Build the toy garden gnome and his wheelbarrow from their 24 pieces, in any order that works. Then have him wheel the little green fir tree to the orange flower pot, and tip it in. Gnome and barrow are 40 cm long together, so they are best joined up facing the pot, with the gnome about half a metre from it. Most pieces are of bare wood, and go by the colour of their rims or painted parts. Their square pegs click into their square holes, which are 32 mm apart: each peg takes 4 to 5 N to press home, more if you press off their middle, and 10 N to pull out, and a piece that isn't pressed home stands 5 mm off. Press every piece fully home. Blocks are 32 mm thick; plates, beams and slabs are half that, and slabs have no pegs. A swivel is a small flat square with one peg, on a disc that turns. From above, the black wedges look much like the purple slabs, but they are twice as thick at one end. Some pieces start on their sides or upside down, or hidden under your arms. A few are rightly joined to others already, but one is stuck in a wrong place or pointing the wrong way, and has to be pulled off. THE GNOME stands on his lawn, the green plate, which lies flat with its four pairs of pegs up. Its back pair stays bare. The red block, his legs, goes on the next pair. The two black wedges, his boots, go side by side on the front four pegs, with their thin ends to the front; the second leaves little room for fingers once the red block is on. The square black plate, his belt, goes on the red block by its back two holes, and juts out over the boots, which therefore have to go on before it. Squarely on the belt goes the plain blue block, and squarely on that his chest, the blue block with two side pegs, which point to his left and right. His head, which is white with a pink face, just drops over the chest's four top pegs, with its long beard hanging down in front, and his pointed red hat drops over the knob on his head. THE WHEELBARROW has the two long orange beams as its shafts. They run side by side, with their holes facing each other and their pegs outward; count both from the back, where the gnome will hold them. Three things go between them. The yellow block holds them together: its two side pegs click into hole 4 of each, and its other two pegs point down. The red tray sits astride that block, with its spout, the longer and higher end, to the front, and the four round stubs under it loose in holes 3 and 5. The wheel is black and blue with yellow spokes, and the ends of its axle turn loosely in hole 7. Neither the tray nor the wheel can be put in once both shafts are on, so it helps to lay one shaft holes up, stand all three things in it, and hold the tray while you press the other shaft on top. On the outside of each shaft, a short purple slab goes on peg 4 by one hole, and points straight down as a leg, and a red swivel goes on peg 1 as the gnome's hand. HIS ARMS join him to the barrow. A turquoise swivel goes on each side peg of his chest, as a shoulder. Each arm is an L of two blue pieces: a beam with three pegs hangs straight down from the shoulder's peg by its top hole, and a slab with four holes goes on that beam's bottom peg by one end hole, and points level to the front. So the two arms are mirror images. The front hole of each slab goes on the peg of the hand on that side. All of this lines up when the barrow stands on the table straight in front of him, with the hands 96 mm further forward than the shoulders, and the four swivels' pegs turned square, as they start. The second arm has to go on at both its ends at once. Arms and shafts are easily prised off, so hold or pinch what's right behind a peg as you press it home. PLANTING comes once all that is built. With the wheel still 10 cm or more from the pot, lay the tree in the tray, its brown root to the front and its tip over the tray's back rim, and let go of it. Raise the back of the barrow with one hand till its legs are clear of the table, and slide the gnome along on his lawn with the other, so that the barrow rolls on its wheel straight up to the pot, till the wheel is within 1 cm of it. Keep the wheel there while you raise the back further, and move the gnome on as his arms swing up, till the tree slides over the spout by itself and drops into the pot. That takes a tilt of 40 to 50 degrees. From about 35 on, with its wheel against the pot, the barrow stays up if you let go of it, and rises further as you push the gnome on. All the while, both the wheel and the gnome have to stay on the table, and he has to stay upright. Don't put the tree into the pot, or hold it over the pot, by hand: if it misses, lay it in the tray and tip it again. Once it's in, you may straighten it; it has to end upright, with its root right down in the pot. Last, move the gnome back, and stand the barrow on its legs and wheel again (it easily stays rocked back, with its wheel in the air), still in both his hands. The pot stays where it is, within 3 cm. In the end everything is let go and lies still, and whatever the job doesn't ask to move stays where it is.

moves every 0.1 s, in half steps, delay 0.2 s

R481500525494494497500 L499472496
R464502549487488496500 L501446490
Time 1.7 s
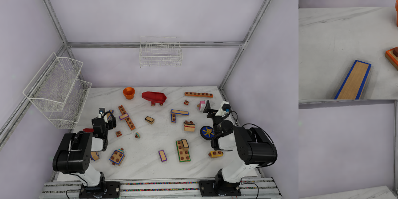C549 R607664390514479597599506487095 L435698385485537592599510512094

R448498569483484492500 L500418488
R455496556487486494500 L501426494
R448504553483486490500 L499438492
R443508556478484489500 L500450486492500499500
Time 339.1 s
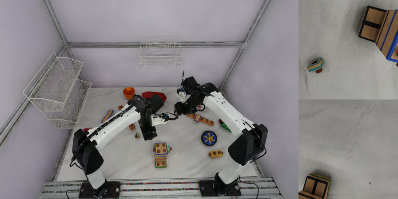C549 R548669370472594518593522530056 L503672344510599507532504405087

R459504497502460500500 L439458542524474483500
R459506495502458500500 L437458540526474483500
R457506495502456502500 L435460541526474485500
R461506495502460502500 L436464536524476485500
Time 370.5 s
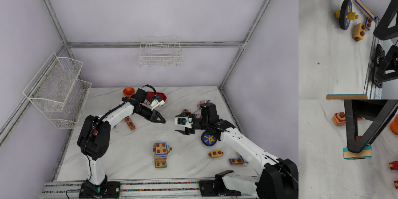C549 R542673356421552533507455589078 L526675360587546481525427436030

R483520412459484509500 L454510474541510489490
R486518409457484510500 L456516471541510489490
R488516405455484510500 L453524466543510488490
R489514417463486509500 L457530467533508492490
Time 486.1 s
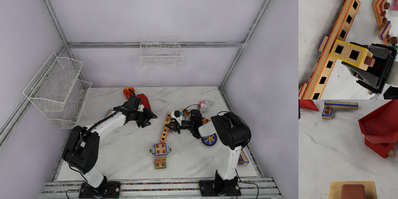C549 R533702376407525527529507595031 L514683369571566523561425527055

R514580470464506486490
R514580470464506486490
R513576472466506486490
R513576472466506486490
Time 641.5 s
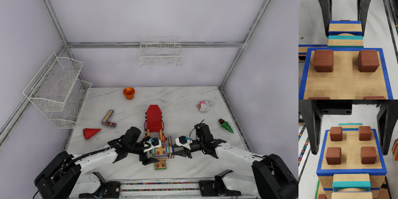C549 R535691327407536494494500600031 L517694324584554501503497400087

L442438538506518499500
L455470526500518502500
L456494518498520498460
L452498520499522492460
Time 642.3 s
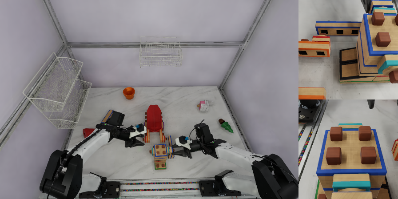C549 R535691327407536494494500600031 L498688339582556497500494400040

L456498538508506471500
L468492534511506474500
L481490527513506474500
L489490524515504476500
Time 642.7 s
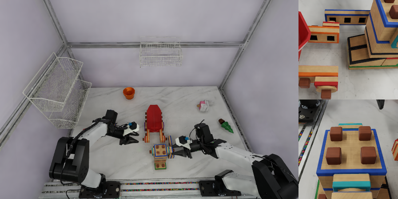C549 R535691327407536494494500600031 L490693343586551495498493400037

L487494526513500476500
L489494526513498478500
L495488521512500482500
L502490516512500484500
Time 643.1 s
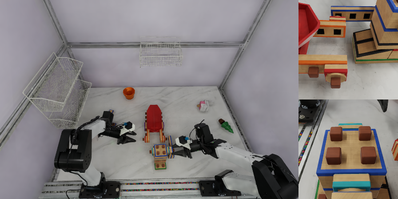C549 R535691327407536494494500600031 L487696346589545496497495400037

L508492513510500485500
L512494513508500487500
L511496511506500487500
L513498508504500487500
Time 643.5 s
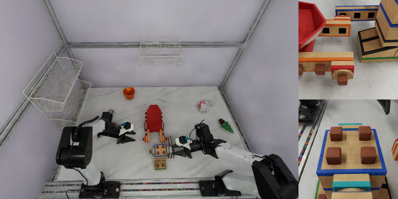C549 R535691327407536494494500600031 L486698348591542497497499400037

L511496507502500488500
L511490507502498488500
L509484507503500490500
L508482503503500490500
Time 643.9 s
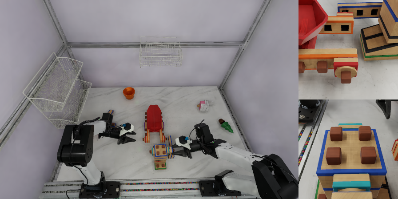C549 R535691327407536494494500600031 L487700349591542498498500400037

L508480503503500490500
L508480503503500490500
L508480503501500490500
L508480501501500490500
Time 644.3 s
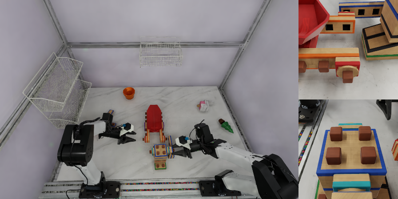C549 R535691327407536494494500600031 L487700349591541499498501400037

L508480501501500490500
L508480501501502490500
L510480501501502490500
L508480501501502490500
L508480501501502490500
L508480501501500490500
L508480501501500490500
L508480501501500490500
L508480501503502490500
L508480501503502490500
L508482501503502492500
L506484501501500492500
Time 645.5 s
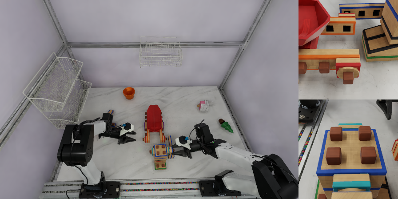C549 R535691327407536494494500600031 L487700349591541499499500400037

L506486501501500494500
L506486501501500494500
L506486501501502494500
L506486501501502494500
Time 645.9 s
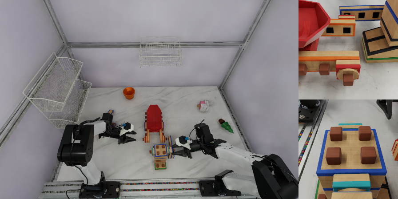C549 R535691327407536494494500600031 L487700349592540499499500400037

L506486501503502494500
L506486501501502494500
L522500497503502494500
L536512495503502496500
L542518495503500496500
L535514508505498495500
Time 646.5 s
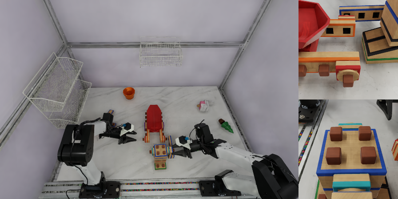C549 R535691327407536494494500600031 L488700348592540498498500400037

L529510519507496495500
L523508523508496497500
L520508518506496497500
L512504517506496499500
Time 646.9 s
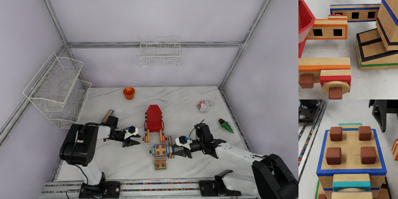C549 R535691327407536494494500600031 L494705346592538497497499400037

L512506515506498499500
L512508513
L513510510
L515510508
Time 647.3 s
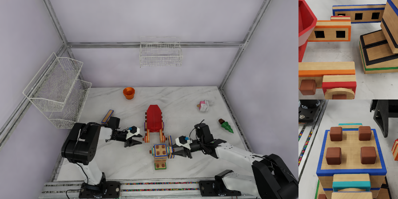C549 R535691327407536494494500600031 L496706347593537498497500400037

L511506511
L505502511
L502500512
L501500510
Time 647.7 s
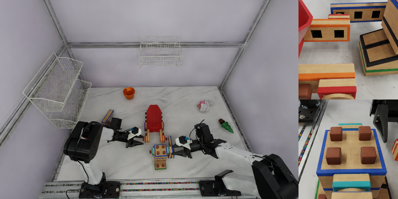C549 R535691327407536494494500600031 L498707347593537497497500400037

L501500510
L501500508
L501500508
L501500508
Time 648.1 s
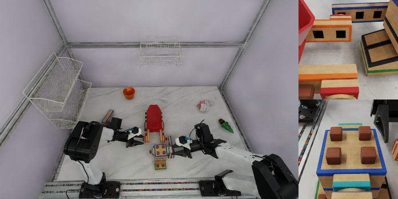C549 R535691327407536494494500600031 L498707347593537498497501400037

L501500508
L501500508
L501500508
L501500508
L501500506
L501500504
hold
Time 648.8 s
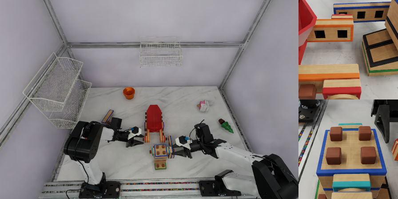C549 R535691327407536494494500600031 L498707348593537498498501400037

hold
L500500500500500500463
L500500500500500500463
L500500500500500500485
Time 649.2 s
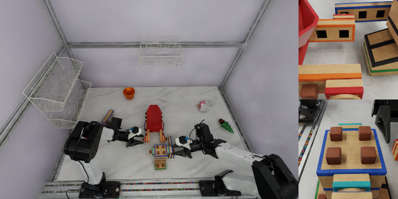C549 R535691327407536494494500600031 L498707348593538499498502400026

L500500500500500500489
L500500500500500500489
L500500500500500500489
hold
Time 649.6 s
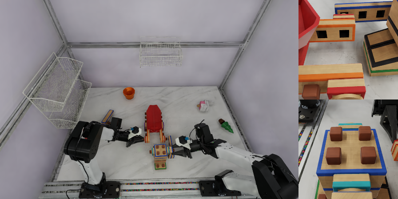C549 R535691327407536494494500600031 L498707348593538499498502400012

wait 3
R500500500508500501490 L502498500500498500490
R500500500516500502490 L506496497
R500500500516500502490 L508492497500496500490
R501500504514500500490 L508490497500494500490
R499500506512500500490 L508488499
R499498506510500501490 L506488499
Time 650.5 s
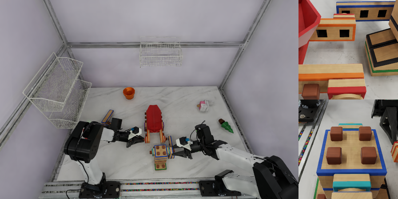C549 R536692326407536495494498600031 L499708348593538500499501400012

R499498506510500499490 L504488501
R499500506510500499490 L502488502
R499500506510500499490 L502488502
R497498506508500499490 L502490500
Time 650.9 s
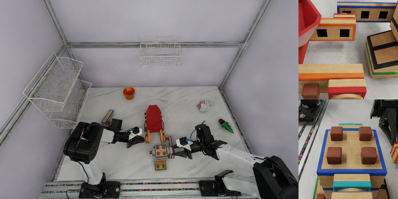C549 R536692326407536495494498600031 L499708348593538501501500400012

R499498506508502499490 L502488500
R499498506508502499490 L502488500
R499500506508502499490 L502490500
R499500506508502499490 L502490500
R499500506508502499490 L502490500
R497500506508502499490 L502490500
R497498506508502499490 L502488500
R499500506508502499490 L502490500
R499500506508502499490 L502492500
R499500506508500499490 L502494500
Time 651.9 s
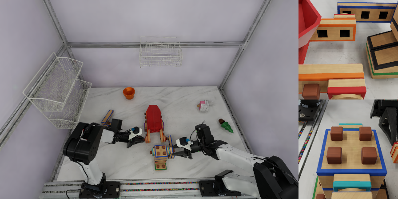C549 R536692326407536495494497600031 L499707348593538502501501400012

R499500506508502499490 L502492500
R499500506508502499490 L502492500
R499500506508502499490 L502492502
R499500506508502499490 L502492500
R499500506508502499490 L504492499
R497500506508500499490 L502492500
R497500506506500499490 L502492500
R499500506 L502492500
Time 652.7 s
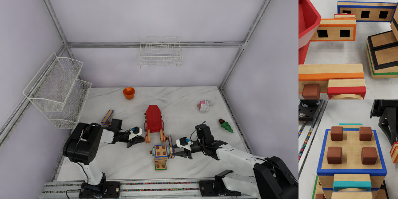C549 R536692326407536496494496600031 L499707348592538502502501400012

R499500506 L502492500
R499500506 L502492500
R499500506 L502494500
R499500506 L502494500
R499500506 L502496500
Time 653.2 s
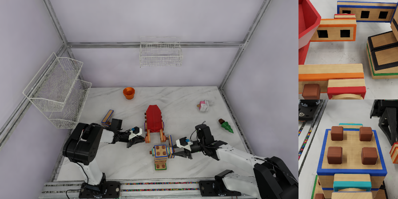C549 R536691326407536496494495600031 L499707348592538502502501400012

R499500506 L502496500
R499500506 L502496500
R499500506 L502496500
R499500504 L502496500
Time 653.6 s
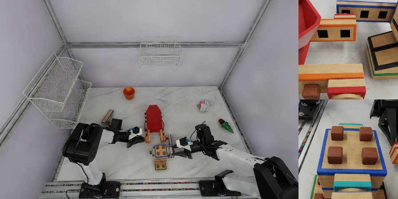C549 R536691326407536496493494600031 L499707348592538502502501400012

R499500504 L502496500
R499500504 L502496500
R499500504 L502496500
L502496500
L502496500
L502496500
L502496502
L502496502
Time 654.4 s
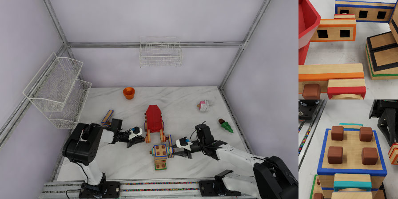C549 R535692326407536496493493600031 L499707348592538502502501400012

L502496502
L500496502
L500496502
L500496502
L500496502
L500496502
L500496502
L500496502
L500496502
L500496502
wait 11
L502498498
L501496496
L499496496
L499496494
L499498494
L501500494
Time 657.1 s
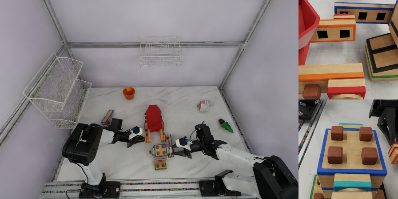C549 R535691327407536496493493600031 L499706348592538502501502400012

L499502494
L499502494
L499502494
L499502494
L499502494
L499502494
L501502494
L499502494
L499502494
L499502494
L501502494
L499502494
L499502494
L499502494
L499502494
L499502494
L499502494
L499502494
L499502494
L501502494
L501502494
L499502494
L499502494
L499502494
L499504494
L499504494
L499504494
L499504494
L499504494
L499504494
L499504494
L499504494
L499502496
hold
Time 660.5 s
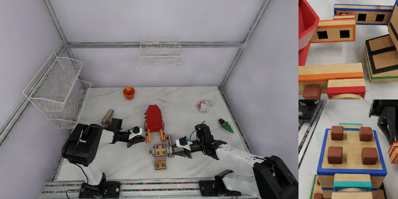C549 R535691327407536496493493600031 L499706348593538502501502400012

hold
hold
L500500502
hold
L498500502
L499500504
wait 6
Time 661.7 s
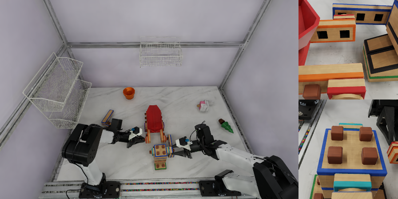C549 R535691327407536496493493600031 L499706347593538501501501400012

hold
hold
hold
hold
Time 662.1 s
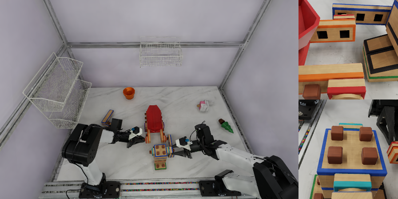C549 R535691327407536496493493600031 L499706347593538501501501400012

hold
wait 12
L504500498
L508500497500498500490
L509502495500494500490
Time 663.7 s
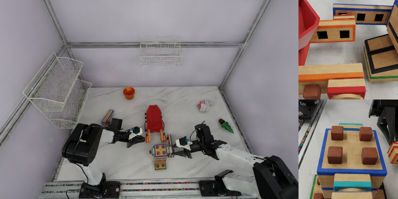C549 R535691327407536496493493600031 L499706347593538501501502400012

L511504491498492500490
L512506486498492502490
L515502490501492504490
L511500493501492504490
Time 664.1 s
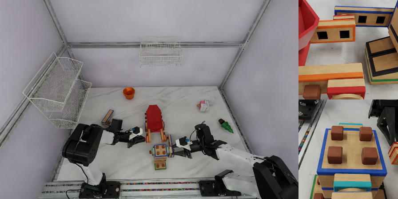C549 R535692327407536496494494600031 L500706347593537503503502400012

L505500495501494504490
L501500496501496504490
hold
L501498496
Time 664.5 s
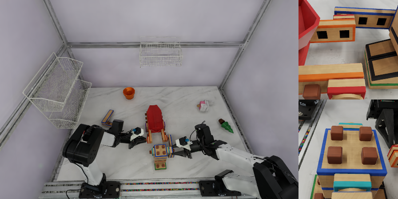C549 R535692327407536496494494600031 L502706347593537504504501400012

R500498500498500500490 L501498496
L501498496
hold
R500498500496500501490
R500498500494500501490
R500498498492500501490
R500498498492500501490 L500504498
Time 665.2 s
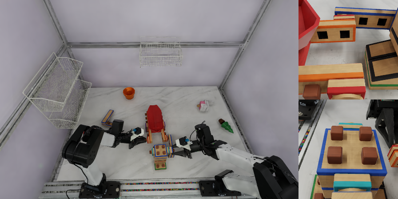C549 R535692327407536496494494600031 L502706347592538506505502400012

R499498496492498499490 L500504498
R498498496490498499490
R498498496490498501490
R498498498490498501490
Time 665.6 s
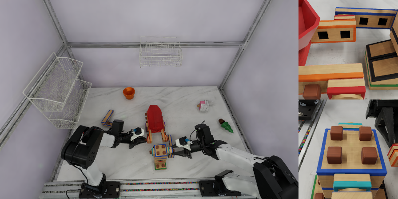C549 R535692327407537496494495600031 L502706347592538506506502400012

R498498498492498501490
R498498496492498501490
R499500496496498502490
R499500496498498502490
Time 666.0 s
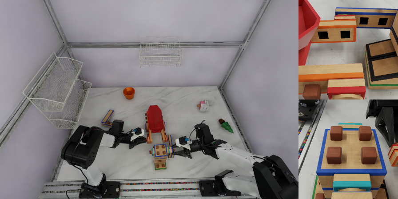C549 R535691327407537495494497600031 L502706346592538506506502400012

R499500496502498502490
R499500496504498501490
R499500496506498503490
R499500496510500503490
R500500498510500503490
R500498498508500503490
R498498500502498502490
R498498500498498502490
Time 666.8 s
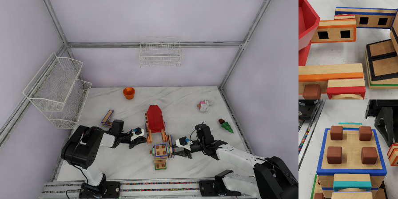C549 R536692327407537497494495600031 L502706347592538506506503400012

R498498500496498502490
R498498500494498501490
R498498498492498501490
R498498498492498501490
R498498498496498502490
R498498498500498502490
hold
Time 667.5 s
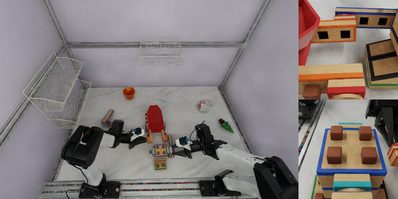C549 R536692327407537496494495600031 L502706347592538506506502400012

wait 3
R498500498500498502526
R498500498500498502526
R498498500500498502523
R500500498
hold
R499500496
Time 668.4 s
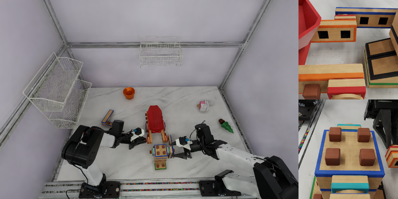C549 R535691327407536497494494600055 L502706346592538506506501400012

R499502496
R499500496
R499500496
R499500496
R499500496
R499500496
R499500496
R512492498498500500500
R524482501500500498500
R545466508
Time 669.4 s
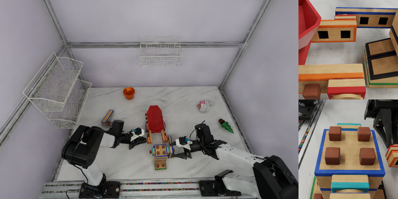C549 R535691327407537496494495600055 L502706346592538506506501400012

R558452511
R553478523494496497500
R540510527488492498500
R523526509484490498500
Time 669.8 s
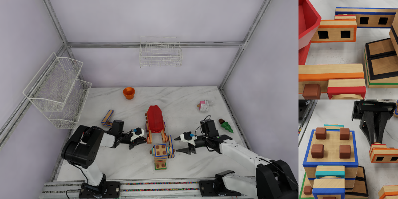C549 R542685333407537502498490599055 L502706346592538506506501400012

R518536514488490500500
R515534524494492503500
R516540542494494503500
R518550542494496503460
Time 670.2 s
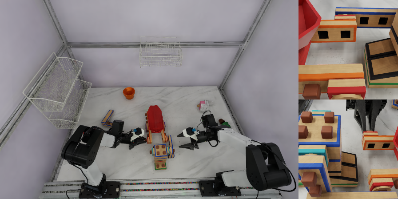C549 R546690340408539497495495600055 L502706346592538506506501400012

R517550538497496504460
R516548532497498504464
R510534519497498504484
R497526510497496504500
